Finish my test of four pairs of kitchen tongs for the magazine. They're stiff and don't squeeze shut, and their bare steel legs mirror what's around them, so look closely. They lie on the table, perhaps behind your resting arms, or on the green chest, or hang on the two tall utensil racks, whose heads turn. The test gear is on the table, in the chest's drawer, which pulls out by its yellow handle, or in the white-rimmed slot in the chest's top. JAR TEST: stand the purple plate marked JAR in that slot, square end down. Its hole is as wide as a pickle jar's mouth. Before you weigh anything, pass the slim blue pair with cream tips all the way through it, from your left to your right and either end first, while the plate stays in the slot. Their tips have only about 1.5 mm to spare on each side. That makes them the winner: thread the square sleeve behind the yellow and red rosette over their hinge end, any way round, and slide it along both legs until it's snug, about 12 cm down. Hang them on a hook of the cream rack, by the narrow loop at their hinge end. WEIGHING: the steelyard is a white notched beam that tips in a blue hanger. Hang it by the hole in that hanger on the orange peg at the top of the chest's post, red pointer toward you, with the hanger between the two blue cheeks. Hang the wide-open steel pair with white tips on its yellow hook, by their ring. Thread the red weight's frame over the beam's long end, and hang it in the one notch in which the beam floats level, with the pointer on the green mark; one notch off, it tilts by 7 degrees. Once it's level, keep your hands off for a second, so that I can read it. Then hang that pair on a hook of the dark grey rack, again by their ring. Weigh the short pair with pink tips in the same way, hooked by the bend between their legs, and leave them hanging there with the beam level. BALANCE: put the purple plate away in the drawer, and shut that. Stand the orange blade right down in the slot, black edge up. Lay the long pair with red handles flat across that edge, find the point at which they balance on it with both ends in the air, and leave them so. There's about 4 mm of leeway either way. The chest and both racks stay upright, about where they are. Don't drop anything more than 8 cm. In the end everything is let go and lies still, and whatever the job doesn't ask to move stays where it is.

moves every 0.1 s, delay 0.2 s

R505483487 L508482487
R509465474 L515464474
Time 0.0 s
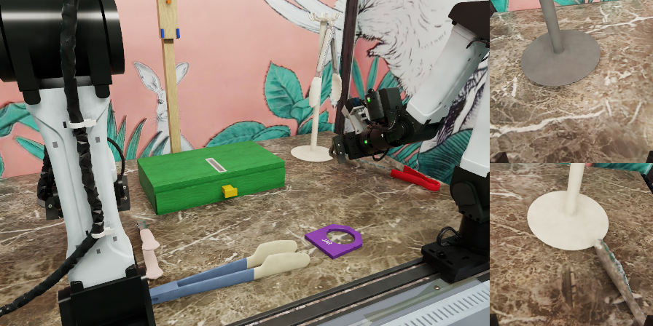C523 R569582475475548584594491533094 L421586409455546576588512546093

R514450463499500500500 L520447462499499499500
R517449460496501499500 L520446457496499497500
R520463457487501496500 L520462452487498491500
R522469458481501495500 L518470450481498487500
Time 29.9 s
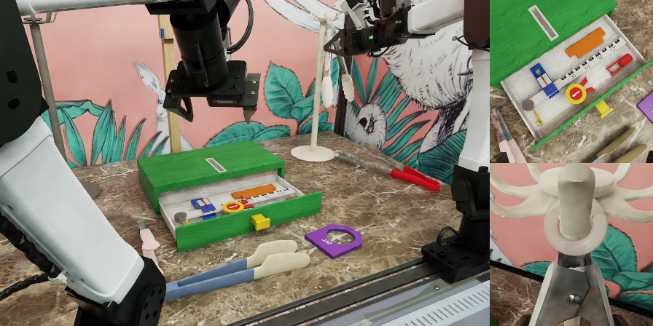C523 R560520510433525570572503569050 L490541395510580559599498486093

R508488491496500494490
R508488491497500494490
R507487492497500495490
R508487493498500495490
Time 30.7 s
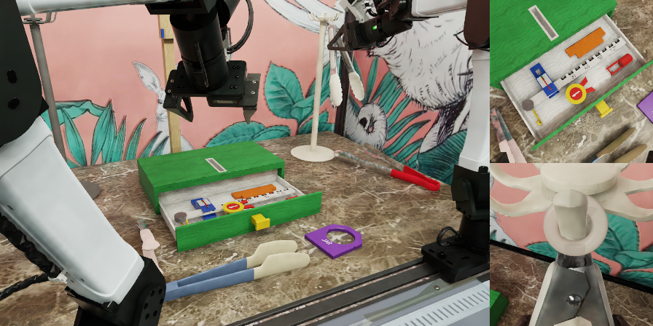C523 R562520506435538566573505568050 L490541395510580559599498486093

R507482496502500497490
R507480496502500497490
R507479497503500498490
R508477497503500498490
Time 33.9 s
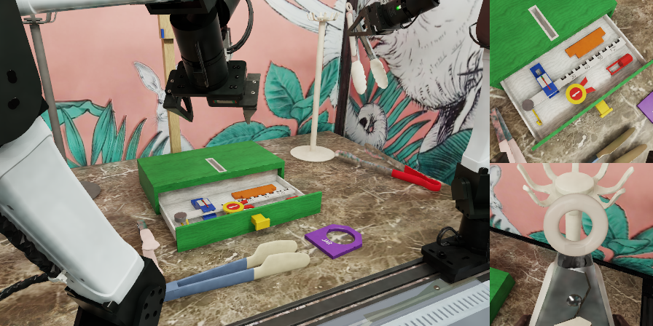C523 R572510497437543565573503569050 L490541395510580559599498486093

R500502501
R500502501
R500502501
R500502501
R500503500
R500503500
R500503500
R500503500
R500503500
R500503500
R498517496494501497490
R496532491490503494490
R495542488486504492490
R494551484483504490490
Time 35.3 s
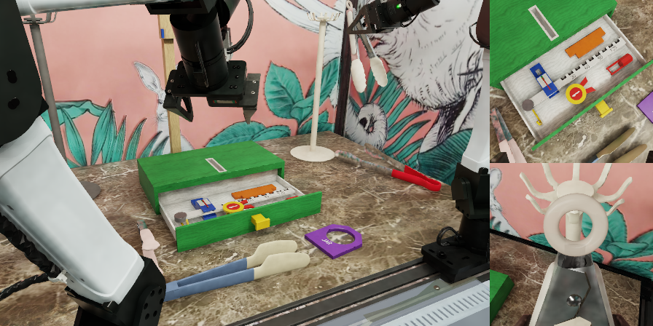C523 R572510497437543565573502568050 L490541395510580559599498486093

R493551481483504489490
R495548481485505488490
R497549479484505488490
R498548478484505487490
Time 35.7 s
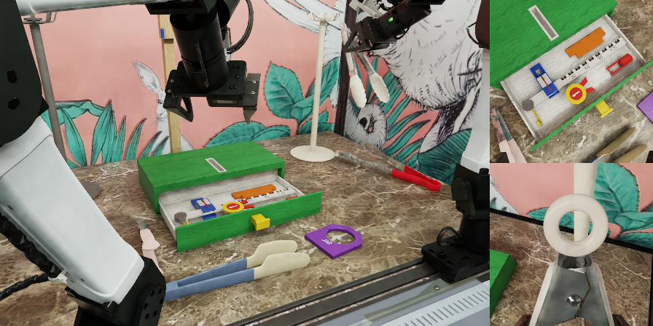C523 R569523495443556560575506565050 L490541395510580559599498486093

R499544479485505488490
R499547478484505488490
R499550477483506488490
R499550478482506488490
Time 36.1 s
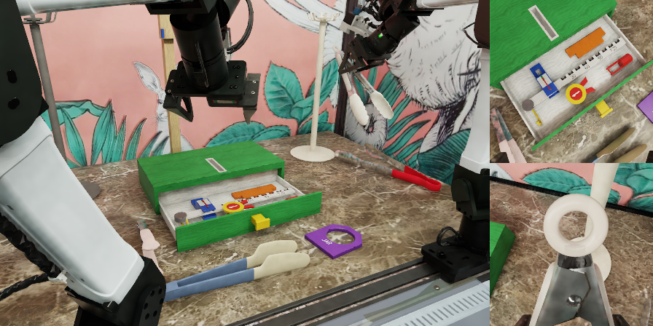C523 R567535490451569553578506563050 L490541395510580559599498486093

R499552477481506488490
R500555477481506487490
R501556477480506487490
R501558475480506486490
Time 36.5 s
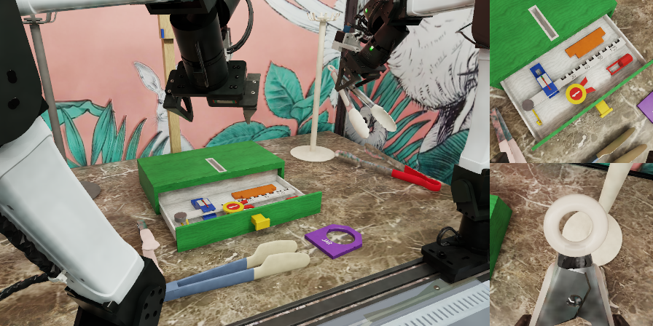C523 R565546485460579546580506559050 L490541395510580559599498486093

R501557475480506486490
R502554474481506487490
R502554472480506486490
R503555471480506485490
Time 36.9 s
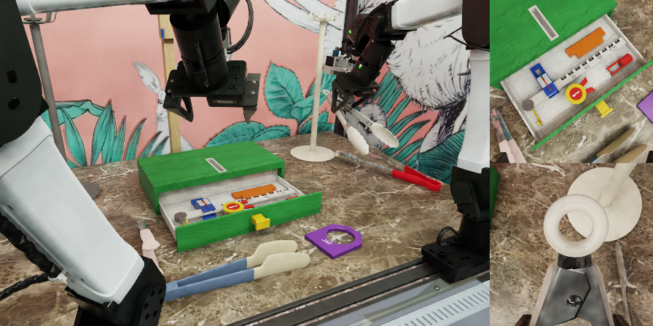C523 R563559481470589534583507556050 L490541395510580559599498486093

R503552471481506485490
R504553468480506485490
R506553467480506484490
R506550467480506485490
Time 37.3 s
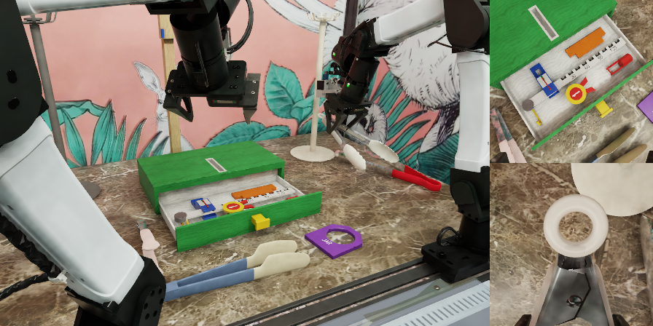C523 R561572477480595523585506552050 L490541395510580559599498486093

R507550466481505485490
R508545467483505486490
R509540469484504486490
R510531474487503488490
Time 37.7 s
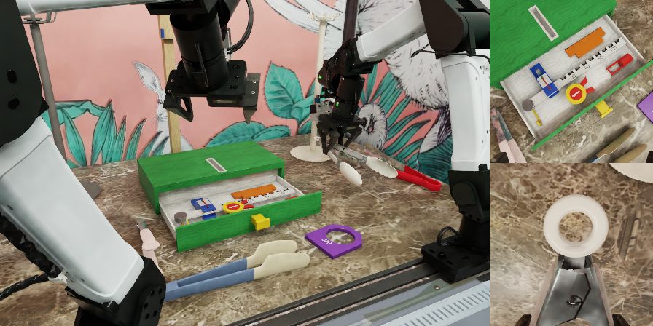C523 R559585472488599510588506548050 L490541395510580559599498486093

R511527478490502490490
R511523481492501492490
R511523481493501493490
R510524482493500493490
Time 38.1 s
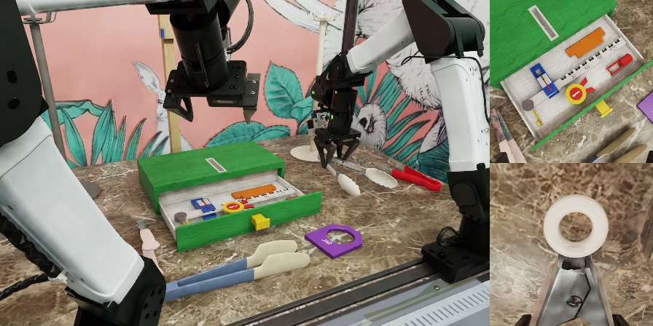C523 R559592469493600504589504545050 L490541395510580559599498486093

R510523482493500493490
R510520483493500493490
R510519482493500493490
R510520482493500493490
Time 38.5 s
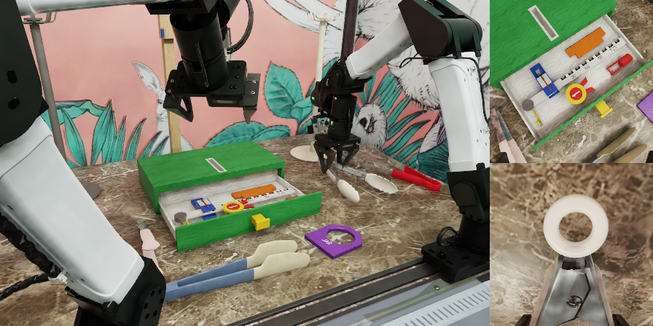C523 R559596469494600504589504545050 L490541395510580559599498486093

R510520481493500493490
R511518481492500493490
R510515481492500493490
R510514481493500493490
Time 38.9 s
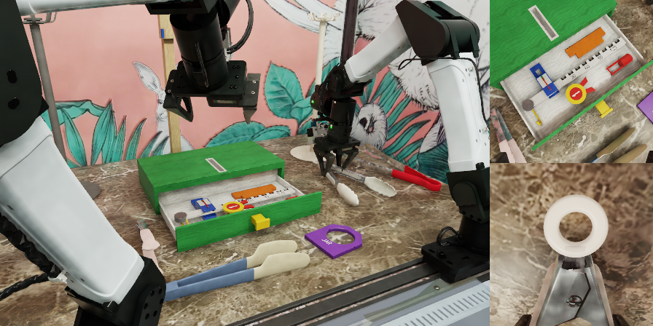C523 R559598469494600504589503545050 L490541395510580559599498486093

R510514481492500493490
R510514481492500493490
R509513482493500494490
R506509486495500496490
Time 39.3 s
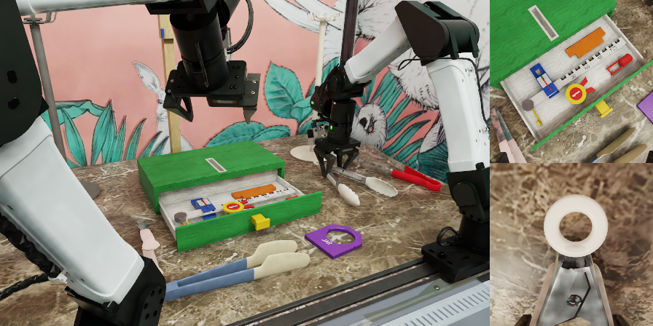C523 R560599469496600504589502545050 L490541395510580559599498486093

R504505489496500497490
R503503493497500498490
R503503493497500498490
R501503497498500499529 L511509501499505501500
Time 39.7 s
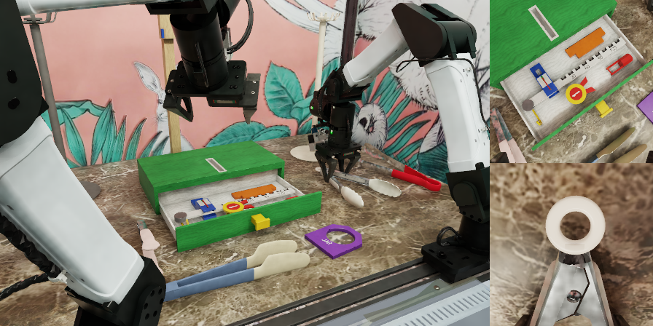C523 R561601467499600501589501545050 L490541395510580559599498486093

R500502501499501500529 L522518503498510501500
R500502501499501500525 L531527504496514502500
L536534503495517503500
R499500502 L538534502496518503500
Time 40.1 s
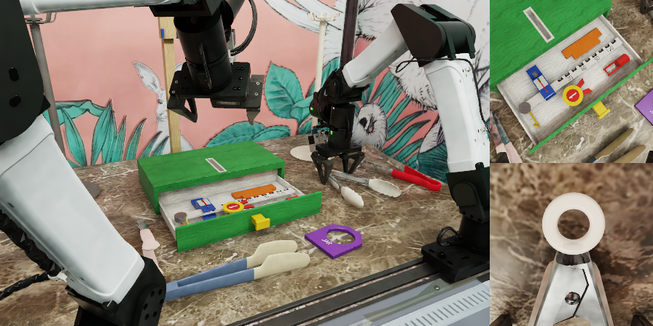C523 R561601467499600500590500544077 L493543395512580559598499482093

R499500502 L539533502497519502500
R499500502 L539531502497519502500
R499490502 L539531502497519502500
R499480501 L540532501497519502500
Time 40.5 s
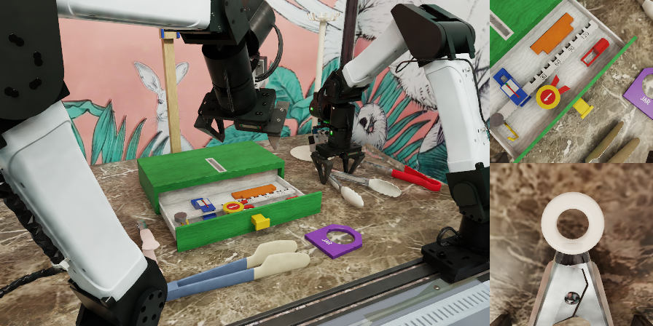C523 R561601467500600500590500544077 L504553396518584552594501466093

R499473501 L537532499497518502500
R498461502 L536531499497518501500
R498451503503500502500 L535531498497518501500
R498456503503500502500 L536531498497519501500
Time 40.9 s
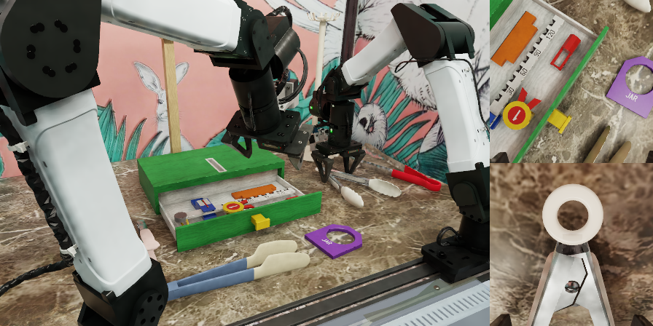C523 R561600466501600497590500544077 L515562398523586545587503450093

R499464502504500503500 L536533496496519502500
R499475501503500502500 L537534496496520502500
R500481500503500502500 L538533496496520502500
R499482502504500502500 L538527497498519500500
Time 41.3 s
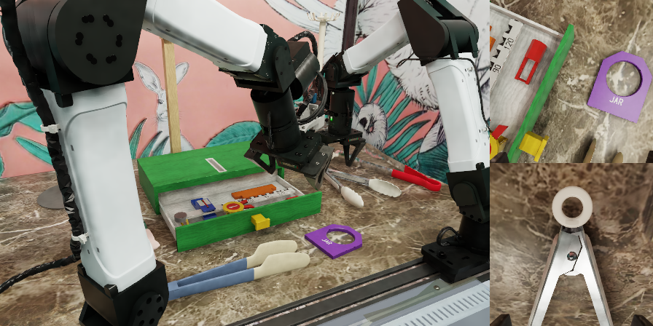C523 R561593467501600497590500544077 L525572398528588538577503437093

R498482504505500503500 L530515499499515499500
R498484504505500503500 L526510500500513498500
R498488503503499502500 L524509500500511498500
R499495502 L523511498499511498500
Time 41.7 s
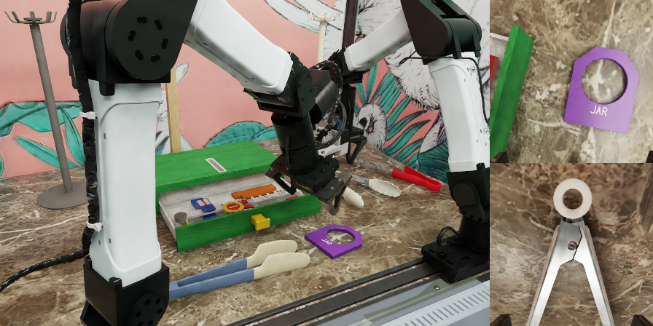C523 R561590466500600498590501544077 L533581397530591529567502425093

L521513496498510499500
L518510496498509499500
L516507497499508499500
L514506497499507499500
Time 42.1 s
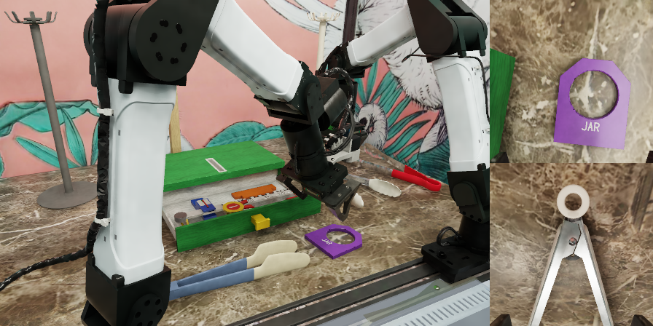C523 R561588467499600500590501544077 L538585398532591526560502420093

L513507496499507499500
R500502501 L513508496498506499500
R500502500 L513508496498506499500
R500503500 L511505496498505499500
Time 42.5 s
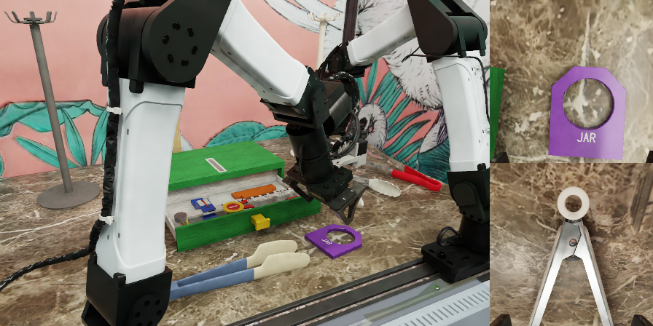C523 R561587467499600500590501544077 L541587398533591525557502418093

R500503499 L508503496498504499500
R501503499 L507501496499504499500
R501503499 L506502496499503499500
R501503499 L505503495498503499500
